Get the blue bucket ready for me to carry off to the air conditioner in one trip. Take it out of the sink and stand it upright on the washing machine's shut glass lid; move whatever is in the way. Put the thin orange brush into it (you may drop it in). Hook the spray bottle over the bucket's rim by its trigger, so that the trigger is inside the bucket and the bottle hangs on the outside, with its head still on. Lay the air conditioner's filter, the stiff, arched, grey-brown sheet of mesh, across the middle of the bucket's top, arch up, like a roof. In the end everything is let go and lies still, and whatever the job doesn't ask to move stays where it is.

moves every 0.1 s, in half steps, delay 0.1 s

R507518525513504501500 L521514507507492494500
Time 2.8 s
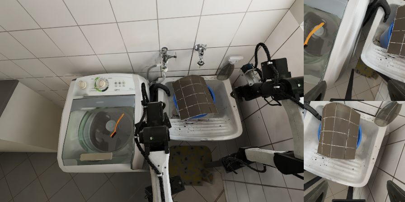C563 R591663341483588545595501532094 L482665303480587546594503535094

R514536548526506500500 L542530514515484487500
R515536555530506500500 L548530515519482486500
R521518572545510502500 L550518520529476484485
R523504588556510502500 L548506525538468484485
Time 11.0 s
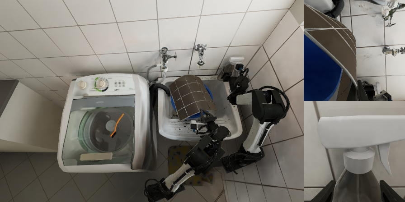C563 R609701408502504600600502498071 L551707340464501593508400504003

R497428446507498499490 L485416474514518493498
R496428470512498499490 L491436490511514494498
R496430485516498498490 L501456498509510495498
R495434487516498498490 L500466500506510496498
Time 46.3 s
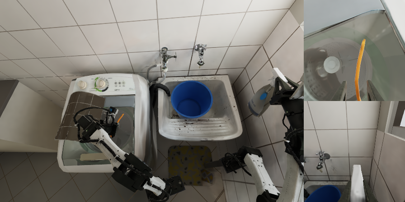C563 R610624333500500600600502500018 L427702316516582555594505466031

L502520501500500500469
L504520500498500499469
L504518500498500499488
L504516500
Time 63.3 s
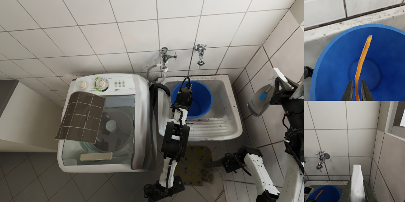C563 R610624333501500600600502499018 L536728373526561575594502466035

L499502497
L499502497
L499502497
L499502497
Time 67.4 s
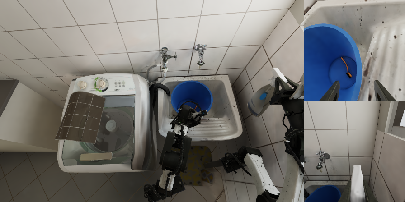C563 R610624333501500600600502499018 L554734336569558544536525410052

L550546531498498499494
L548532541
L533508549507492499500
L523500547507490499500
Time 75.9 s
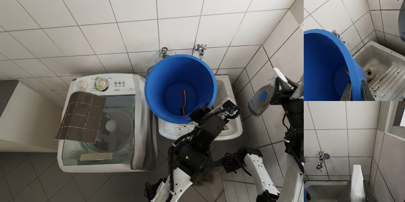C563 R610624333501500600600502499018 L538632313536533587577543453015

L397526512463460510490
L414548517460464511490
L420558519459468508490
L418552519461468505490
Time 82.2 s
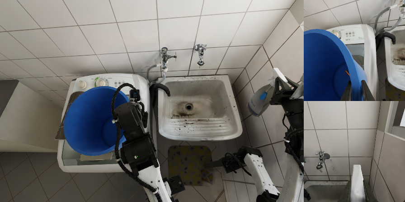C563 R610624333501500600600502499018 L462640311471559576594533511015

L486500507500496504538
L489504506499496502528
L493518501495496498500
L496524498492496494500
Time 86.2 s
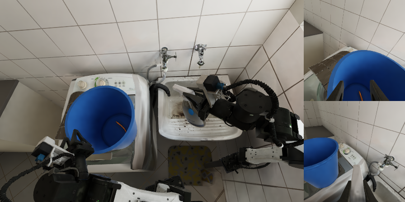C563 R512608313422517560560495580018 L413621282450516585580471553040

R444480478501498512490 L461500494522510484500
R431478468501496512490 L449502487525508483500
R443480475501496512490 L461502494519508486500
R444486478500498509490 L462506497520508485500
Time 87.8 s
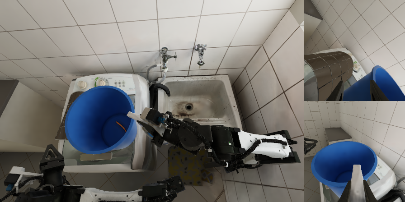C563 R473614292411514544544495590018 L385637273450508586553424538040

R440508474504494506490 L472538505517508486500
R427506466505492509490 L467548505519508482500
R441502470505492509490 L472540505515508487500
R462498481504494506490 L471548507516508483500
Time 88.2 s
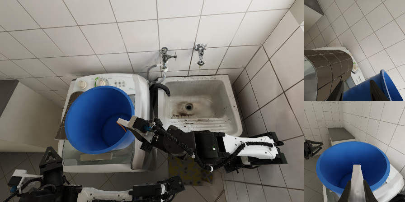C563 R464618288410513542541495591018 L380644273450506587545416532040

R485488494504498506490 L470554509519508482500
R493478497503498508490 L469560511520508480500
R493480497503498508490 L468572514520508478500
R495480498503498508490 L468574519521508477500
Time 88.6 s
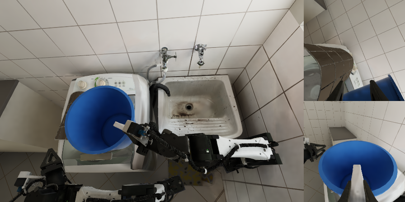C563 R463618287410513541541494591018 L375654273451505587533409524040

R493484497501498507490 L473570523520510478500
R494488499 L475570528520510478500
R496494500 L477570533520512480500
R496500498 L481566540520512480500
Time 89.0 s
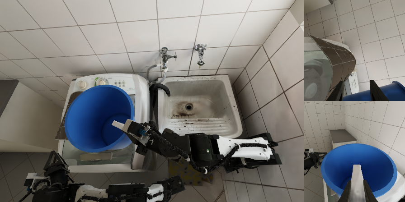C563 R463616287410510541541495591018 L369667273451504587519403515040

R496504498 L490546537514512489500
R496506498 L496538540513512490500
R498506499 L497530536511512494500
R499506497 L497532538511512494500
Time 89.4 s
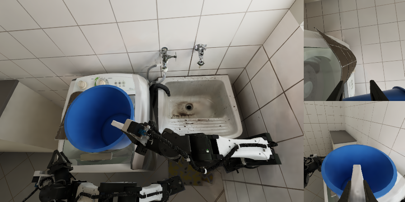C563 R463615287409509541541495591018 L366674276453501588511401507040

R498506499 L497536536510512493500
R498506499 L498532534507512494500
R498506499 L500526530506510496500
R500504500 L502522529505510498500
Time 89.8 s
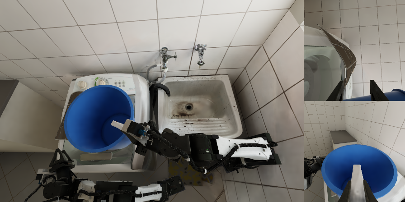C563 R462615287409510541541495591018 L365678278454500589505400503040

R500504500 L502520529504510500500
R500504500 L501520529504510500500
R500504500 L501522529503510499500
R500504500 L501518527503510499500
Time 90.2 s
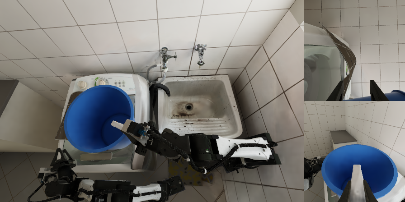C563 R462615287409510541541495591018 L364681279455499589502400501040

R500504500 L504510526501510503500
R500504500 L505504524500508504500
R500504500 L505502524500508504500
R500504500 L505504524500508504500
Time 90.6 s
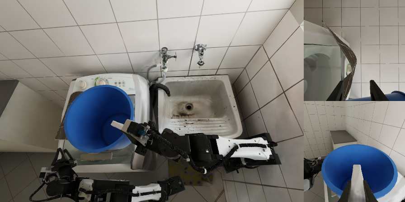C563 R462615287409510541541495591018 L364682280455500589501400500040

R500504500 L503504523500508504500
R500504500 L503504519500508504500
L501500512500506504500
L501494503
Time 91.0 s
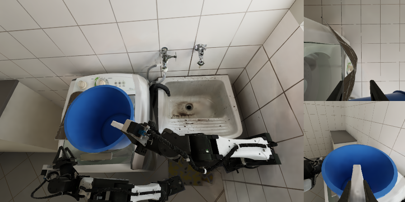C563 R462615287409510541541495591018 L365683282457499591501400500040

L500490500
R500504500 L500492500
hold
hold
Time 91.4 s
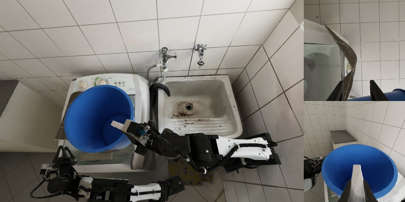C563 R462615287409510541541495591018 L365682283459498591504400500040

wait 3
R508502512496500498490
R515502522495496498490
R512508518495496498490
R510512517
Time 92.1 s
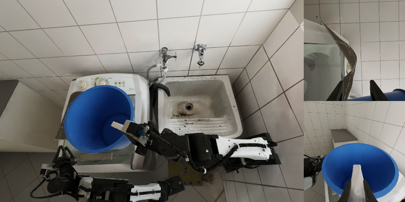C563 R462617287409512539539495592018 L365682283459498591504400500040

R509516515
R513510510
R518482510497500512490
R523472512498502514490
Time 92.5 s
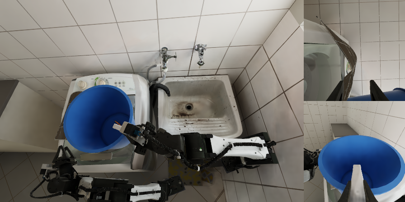C563 R460625288409517538537493592018 L365682283459498591504400500040

R523476512496502514490
R522482514497502512490
R520488513498502510490
R518494514499502508490
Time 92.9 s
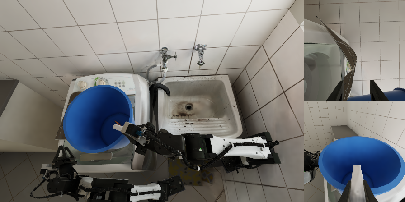C563 R460625288409514538537494593018 L365682283459498591504400500040

R517496516497502507490
R517496516498502505490
R517496516
R518496514
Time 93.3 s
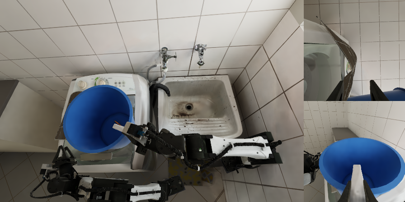C563 R460625288408512538537495593018 L365682283459498591504400500040

R518496514
R518496514
R518496514
R516496514
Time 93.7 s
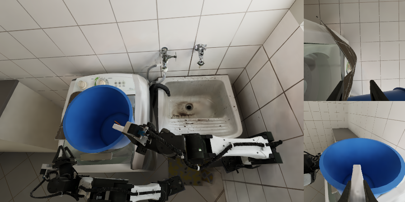C563 R460625288408511537537496593018 L365682283459498591504400500040

R515496511
R510498507
R508498501
R506498501
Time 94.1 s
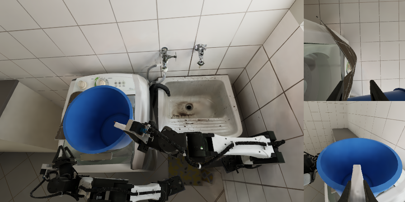C563 R462625289408511537537497593018 L365682283459498591504400500040

R504498500
R504498500
R504498500
hold
hold
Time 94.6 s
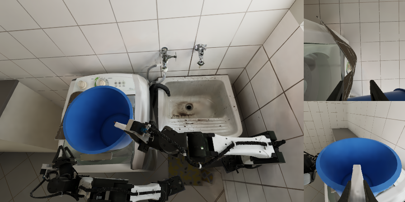C563 R462625289408512538537497593018 L365682283459498591504400500040

hold
hold
hold
hold
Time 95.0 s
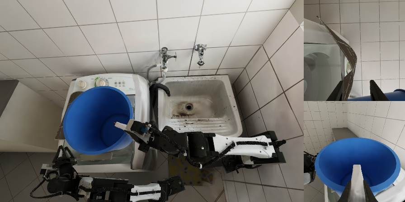C563 R462625289408512538538496593018 L365682283459498591504400500040

hold
R498500499504500506490 L498502514501508494500
R496500498506500511490 L496502529503518488500
R495500498509500515490 L494502543505526485495
R488500497511500516490 L498508554505532483495
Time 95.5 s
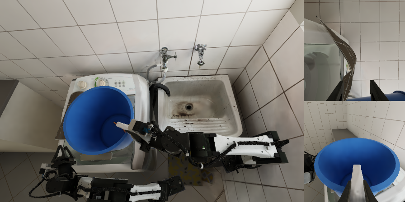C563 R464625290408509538538498593018 L363681284462498592501400498038

R484500497511500514490 L505514559505534478495
R484500497512500512490 L506514557503536477500
R486500498511500509490 L507510549503532479500
R486502496509500508490 L508508543504530482500
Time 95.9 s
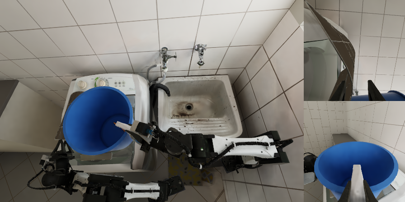C563 R463625290408502538538497592018 L362682292476498597492400496034

R486502496508500506490 L510510533503524484500
R487502494507498503490 L508510526501520487500
R487502494507498503529 L509508519501514494500
R485502494506498501529 L506502516501512498500
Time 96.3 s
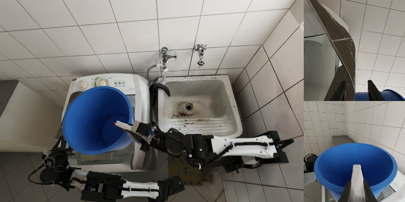C563 R463625290408500539539497592022 L363683295484498599484401496034

R487502494505498502523 L505502513501508498500
R487504494 L505504513500508500500
R488508497 L506506511500506500466
R488514497 L506506511501506503466
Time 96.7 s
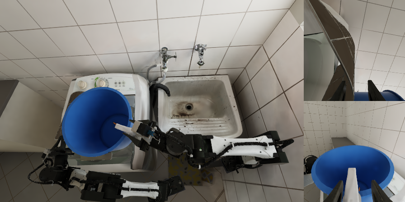C563 R463623290408496539539495592045 L363682296485498599483402496013

R487518499 L504506511501506503488
R488518497 L505504509
R490518498 L505502509
R495510498 L506500507
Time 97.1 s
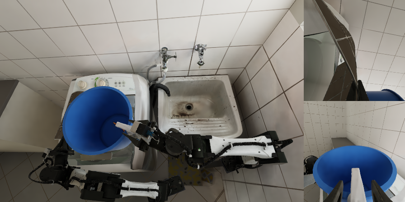C563 R462624290408497539539495592045 L363683297486498599482402495004

R525500487 L505500504
R554496476
R567490472
R593456477498498505500
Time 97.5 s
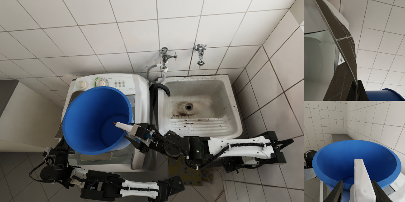C563 R464632287407503538538492592045 L363683297488498599483402496004

R611432490498498510500
R607440499497498507500
R602456516496492500500 L499494497
R591474531494486493500 L496488498
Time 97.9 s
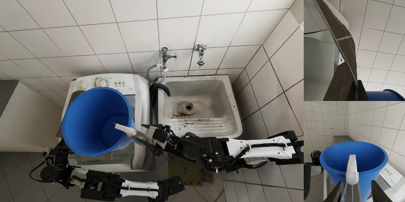C563 R478622286407498537537495593045 L363683297488498599483402496004

R585492539495482487500 L495482498
R583496549494478484500 L486466498500496500497
R579498543492472483500 L477452497500492496497
R575500539489468484500 L470444498501492494497
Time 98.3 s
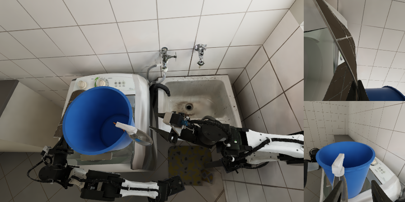C563 R489620297406502533533493594045 L363679298490497600488401496004

R572502536488466484500 L466432487500488489497
R571496531487464485500 L462422477501484487497
R574484526488464488500 L459420469502480486497
R576470520490462493500 L459412458502476486497
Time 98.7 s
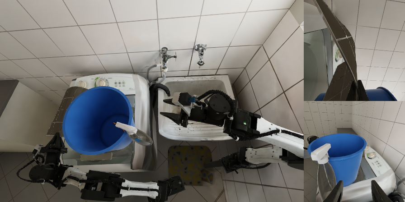C563 R497623311404513525525497597045 L360670298490497599489401496004

R574466515490460493500 L458404451502472486497
R570472515491460492500 L454396441504466486497
R545484496492466492500 L462410446503468488497
R522502475492472492500 L469402445505468489497
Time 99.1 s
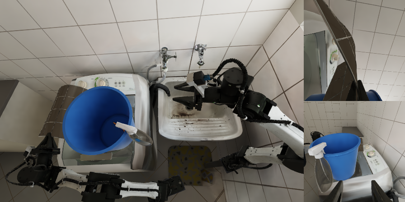C563 R508617321402514515515498599045 L355662294484497599486401495004

R510512463492478492500 L474388445506468492497
R508502466495484496500 L476366439507466494497
R509498475496490498500 L485376445506470496497
R510496478496492498500 L489376441507468494497
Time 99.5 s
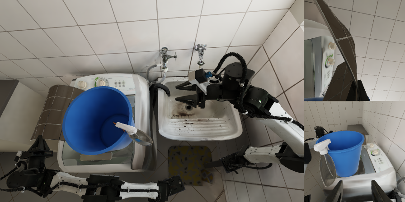C563 R508620319402517508508501600045 L351654290477497597485401493004

R508494482498494499500 L494372439507466490497
R508492486 L494356434508464491497
R508488491 L501368442507468494497
R507488494 L507390453505474498497
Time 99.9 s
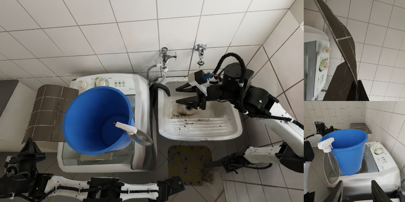C563 R508620317402518505505502600045 L348645285469497595483402491004

R506488496 L513390451507472494497
R506488496 L512380447508468492497
R505490498 L515360435510462493497
R503492497 L518366438508466497497
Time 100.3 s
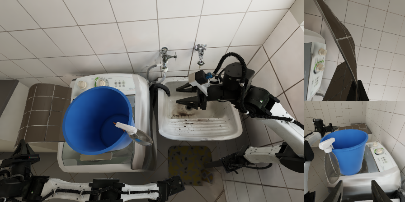C563 R508620317402518505505502600045 L347639282463497593480403489003

R503494499 L522384449506472501497
L530386452507472499497
L536384448510468493497
L543366440510462493497
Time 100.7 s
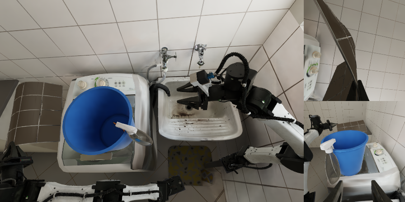C563 R508619316402517505505502600045 L348631278457497590480403487003

L543372442508466497497
L561370446507464499497
L575380452508464497497
L585388456508462492497
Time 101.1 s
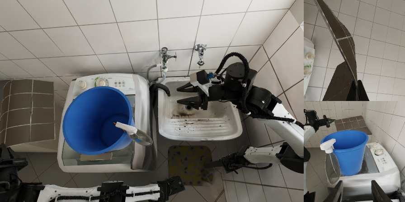C563 R508619316402517505505502600045 L353618274448496585481403484003

L594400460507462494497
L598414466507464494497
L598432471506464492497
L597444477503466493497
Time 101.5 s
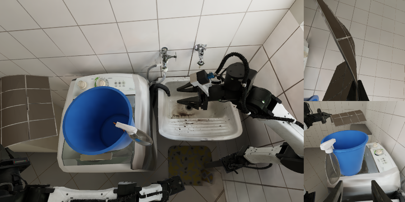C563 R509619316402517505505502600045 L366607271439496579481404480003

L600454487502468495497
L604462493502470495497
L575470487502474496497
L577472483501474498497
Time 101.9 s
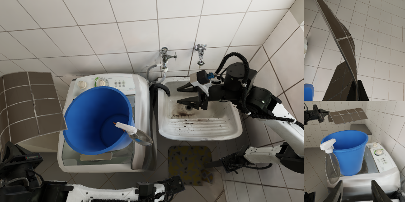C563 R509619316402517505505502600045 L379603273433497574481404479003

L580478482501472498497
L595486487500470496497
L581478485500476500497
L587470481500474504497
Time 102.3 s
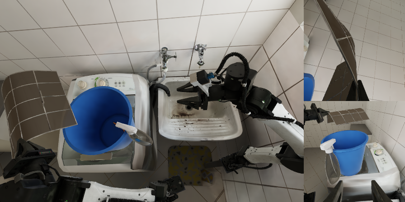C563 R509619316402517505505502600045 L389602276429499571480404479003

L588478479501472503497
L597492488501472498497
L578490482500476500497
L578488475501474503497
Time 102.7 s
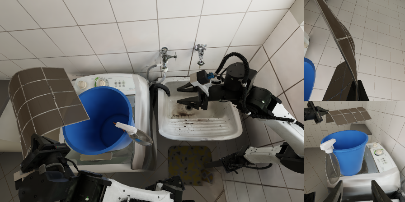C563 R509619316402517505505502600045 L401600278426499568482404479003

L580494472499472502497
L594504480501472498497
L575496474500474500497
L573496467501472503497
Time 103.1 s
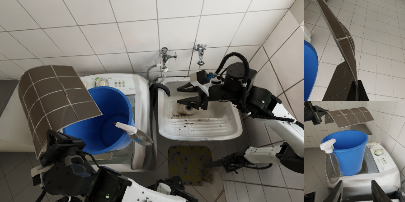C563 R509619316402517505505502600045 L413600281424499565484403480003

L574502465501470503497
L586514472500472500497
L595516467500470500497
L591516457501466503497
